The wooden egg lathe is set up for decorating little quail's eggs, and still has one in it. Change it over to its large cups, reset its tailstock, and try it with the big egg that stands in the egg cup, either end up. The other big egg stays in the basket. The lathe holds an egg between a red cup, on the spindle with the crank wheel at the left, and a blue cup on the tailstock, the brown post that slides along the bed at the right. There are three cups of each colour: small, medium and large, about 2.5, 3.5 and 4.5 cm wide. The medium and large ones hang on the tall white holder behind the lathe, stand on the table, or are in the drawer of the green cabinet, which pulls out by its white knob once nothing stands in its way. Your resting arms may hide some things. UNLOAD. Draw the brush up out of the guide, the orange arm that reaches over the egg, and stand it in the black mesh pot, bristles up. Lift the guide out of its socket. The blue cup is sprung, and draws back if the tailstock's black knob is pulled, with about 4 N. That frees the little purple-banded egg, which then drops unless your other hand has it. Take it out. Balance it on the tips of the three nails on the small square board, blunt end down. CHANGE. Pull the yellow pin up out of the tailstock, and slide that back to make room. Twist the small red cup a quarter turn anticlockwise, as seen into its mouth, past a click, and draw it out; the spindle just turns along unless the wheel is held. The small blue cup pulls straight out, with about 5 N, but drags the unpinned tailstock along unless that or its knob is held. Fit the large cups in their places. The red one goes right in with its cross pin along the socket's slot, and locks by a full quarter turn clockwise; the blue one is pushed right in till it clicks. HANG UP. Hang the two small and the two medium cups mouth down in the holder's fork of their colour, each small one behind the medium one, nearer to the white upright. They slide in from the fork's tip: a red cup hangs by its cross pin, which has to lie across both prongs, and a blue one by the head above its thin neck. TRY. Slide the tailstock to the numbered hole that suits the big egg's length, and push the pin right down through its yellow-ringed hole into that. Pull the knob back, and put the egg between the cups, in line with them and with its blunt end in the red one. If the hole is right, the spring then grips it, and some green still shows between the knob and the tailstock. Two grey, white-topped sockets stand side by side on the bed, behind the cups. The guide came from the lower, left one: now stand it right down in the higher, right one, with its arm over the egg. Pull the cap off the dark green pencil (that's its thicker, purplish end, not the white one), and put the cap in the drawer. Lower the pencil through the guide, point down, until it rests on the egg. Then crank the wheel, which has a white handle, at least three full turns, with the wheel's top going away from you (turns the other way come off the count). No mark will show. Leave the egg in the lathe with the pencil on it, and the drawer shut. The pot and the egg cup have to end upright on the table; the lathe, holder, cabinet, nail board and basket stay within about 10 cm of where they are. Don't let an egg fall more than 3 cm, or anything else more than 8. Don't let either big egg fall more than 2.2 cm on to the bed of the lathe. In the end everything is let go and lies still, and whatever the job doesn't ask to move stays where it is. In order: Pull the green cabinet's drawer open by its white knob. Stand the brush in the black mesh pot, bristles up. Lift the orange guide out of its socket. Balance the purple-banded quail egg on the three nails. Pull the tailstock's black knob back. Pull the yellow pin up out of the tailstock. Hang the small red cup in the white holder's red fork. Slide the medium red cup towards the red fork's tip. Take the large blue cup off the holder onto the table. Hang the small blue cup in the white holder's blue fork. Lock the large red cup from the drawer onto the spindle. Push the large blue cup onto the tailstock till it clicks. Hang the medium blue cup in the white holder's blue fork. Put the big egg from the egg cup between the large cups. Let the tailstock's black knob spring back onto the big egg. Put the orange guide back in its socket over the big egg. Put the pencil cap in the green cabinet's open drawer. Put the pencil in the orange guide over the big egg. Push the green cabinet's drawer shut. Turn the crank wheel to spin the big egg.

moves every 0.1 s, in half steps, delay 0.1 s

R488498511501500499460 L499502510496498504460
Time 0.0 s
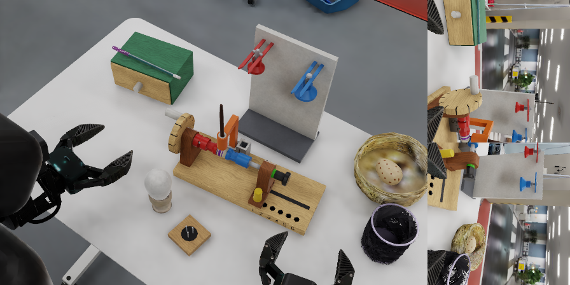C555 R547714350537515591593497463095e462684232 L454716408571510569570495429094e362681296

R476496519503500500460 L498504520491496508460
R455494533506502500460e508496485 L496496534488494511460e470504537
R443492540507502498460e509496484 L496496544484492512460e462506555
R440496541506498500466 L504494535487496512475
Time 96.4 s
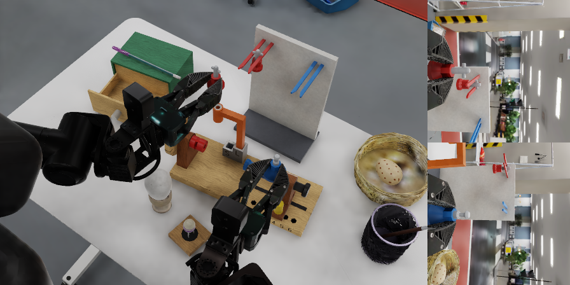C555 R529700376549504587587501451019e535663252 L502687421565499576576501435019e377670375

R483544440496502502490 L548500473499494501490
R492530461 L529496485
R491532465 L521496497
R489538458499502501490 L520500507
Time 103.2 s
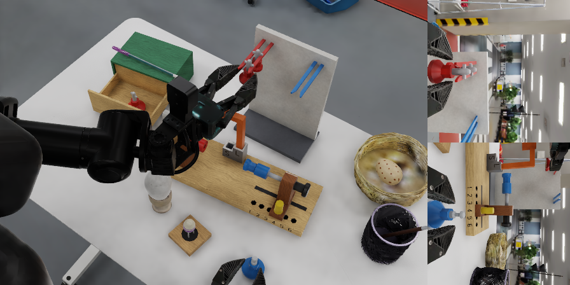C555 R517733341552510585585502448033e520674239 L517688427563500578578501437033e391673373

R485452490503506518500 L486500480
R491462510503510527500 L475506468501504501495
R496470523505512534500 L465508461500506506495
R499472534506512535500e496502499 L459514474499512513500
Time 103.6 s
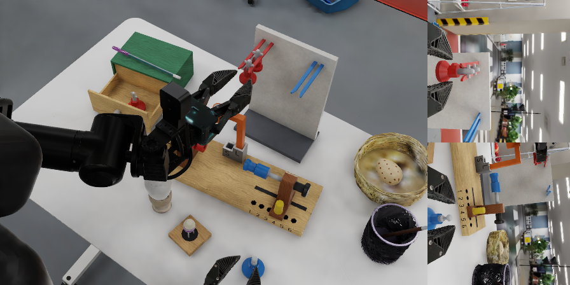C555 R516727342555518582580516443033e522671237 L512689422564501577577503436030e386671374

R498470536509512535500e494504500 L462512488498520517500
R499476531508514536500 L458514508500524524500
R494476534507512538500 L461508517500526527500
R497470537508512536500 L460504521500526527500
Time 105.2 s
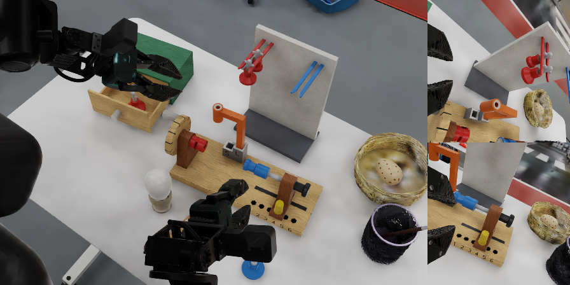C555 R516714370543559569503575434033e518677251 L480705432575564516495529404029e356637390

R500494545506512535500 L459512531502524528500
R503492545508512536500 L466510529502526525500
R504492544508514534500e475516528 L466512526500526527500
R505500542506512527500e472516526 L466512526500526527500
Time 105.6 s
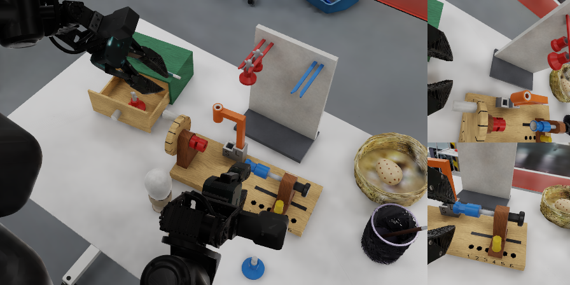C555 R516714379533566568476575438033e515680258 L470709437560580501468524408029e361634393

R505512539506510521500 L468510525502526525500
R507516528502506513500 L463514526500526527500
R506516521500502506500 L462514525500526527500e543502511
R505506512 L463514526500526527500e546504511
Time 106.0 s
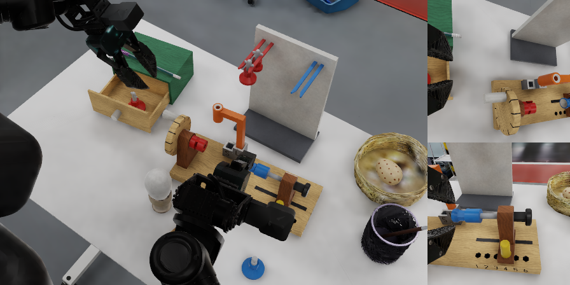C555 R517716384530567568469574440033e512681261 L462712440544589491450516415029e368632395

R500502506 L465514525499526526500
L465516525500526527500
L468518525501522523500
L481512515501514514500
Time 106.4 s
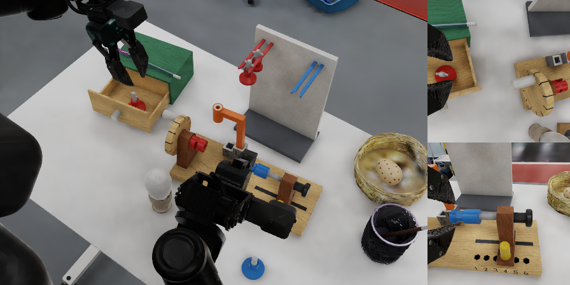C555 R517716385530567568469574440033e512682262 L455716444525596484433505426029e376633397

L488514511501508508500
L493516507502508507500
L493520505500508506500
L495516503500506506500
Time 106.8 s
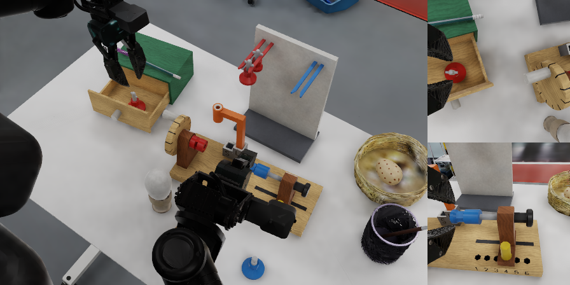C555 R517716385530567568469574440033e512682262 L453719446519597483429502429029e381633397

L495512503500504506500
L499514499
L500514500
L500518500
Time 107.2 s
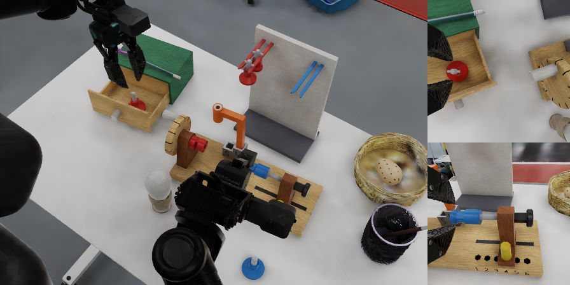C555 R517716385530567568469574440033e512682262 L452722446517597483428500430029e384634397

L501514499
L501508499
hold
hold
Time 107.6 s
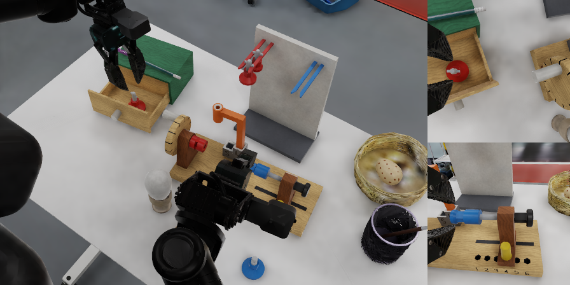C555 R517716385530567568469574440033e512682262 L451723446517597483429500430029e384635397

hold
hold
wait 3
R503508505 L501506499
R506516511 L499512499
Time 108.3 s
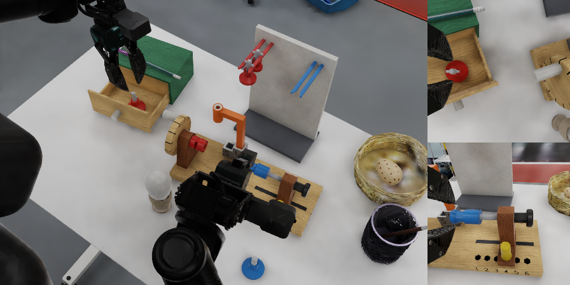C555 R517717386530567568468574441033e512682262 L452724446517597483428500431029e385635397

R510524516 L499524499
R511526521 L497532500
R510524519 L499534499
R508518518 L496532499
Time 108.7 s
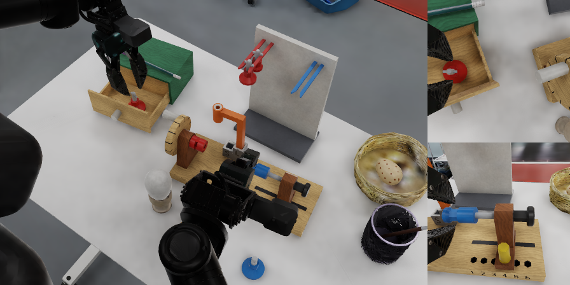C555 R519722389530567568468574441033e511682264 L452729446517597483428500431029e387637396

R505512512 L499522499
R503506508 L499514499
R500504503500500500467 L500506500500500500471
R499500501500500500467 L499502501500500500471
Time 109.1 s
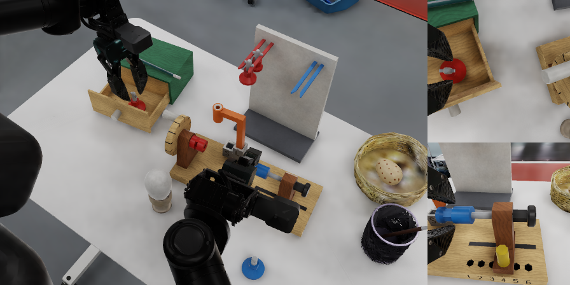C555 R520723391530567568468574441025e511682265 L452732446516597483428500431021e388639396

R499500499500500500476 L499500501500500500480
R500498500500500500482 L500500500500500500491
R499498499500500500482 L500500500500500500491
R499498499500500500482 L500500500500500500491
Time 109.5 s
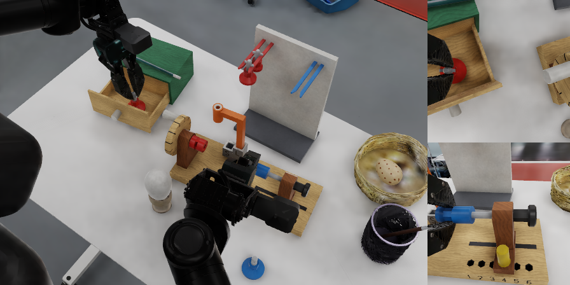C555 R520723391530567568468574440019e510682266 L452732446517597483428500431009e388638396

R496498502 L500496500
R492498503 L500492500
R485500508 L500474500
R478500510 L500456503
R474498512 L502446504
R481498510 L503448503
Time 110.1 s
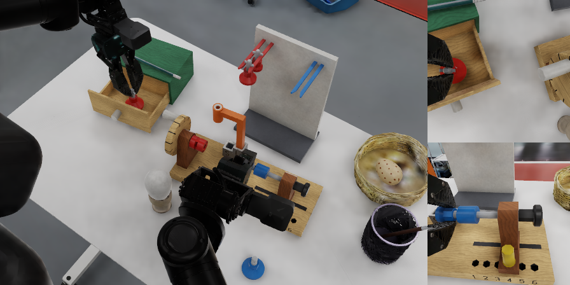C555 R517723392530567567468574441019e509683267 L451726446516597483428499431010e385636396

R481500510 L503456503
R482500508 L503464503
R489500506 L503470503
R493502505 L503476503
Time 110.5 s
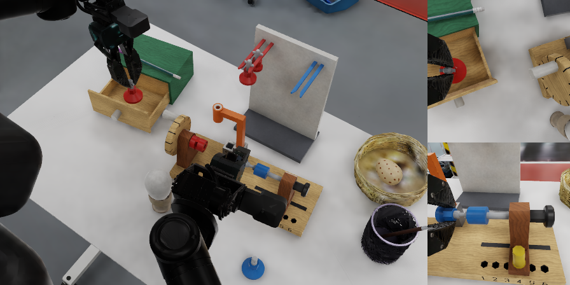C555 R514723394530567568468574441019e507683269 L451719446516597483428500431010e383633397

R495502503 L503478503
R493502502 L501478501
R494502500 L500478503
R493502502 L501478501
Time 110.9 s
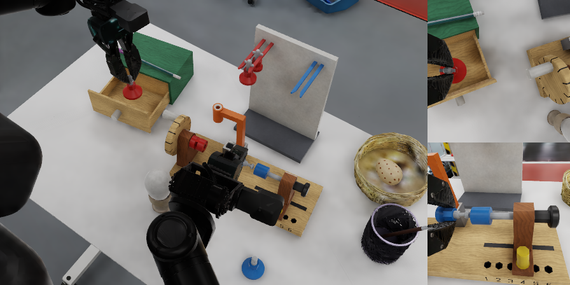C555 R513723394530567568468574441018e507683270 L451717446516597483428500431010e382632397

R496502502 L501484501
L503490503
L500494503
L500494503
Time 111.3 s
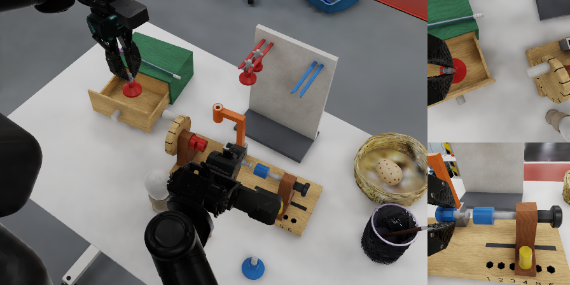C555 R513723394530567568468574441019e506683270 L451715446516597483428500431010e381631397

L501494501
L501494501
L500496503
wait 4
R497492495
R496484489
